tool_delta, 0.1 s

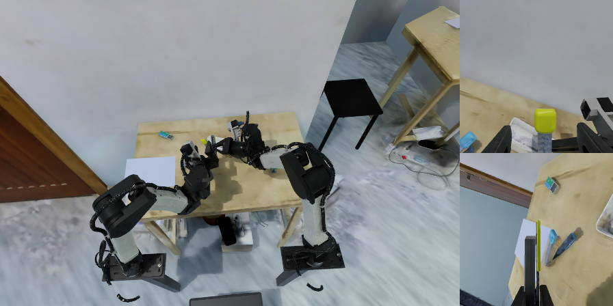R -75 837 579, -90 31 30, 40 86 31, 11. L -115 765 534, -5 0 100, 90 -44 4, 54. Camera 959, -2 84 55, 100 2 0

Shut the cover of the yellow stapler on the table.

R500500500500500500489 L491500511499495503499
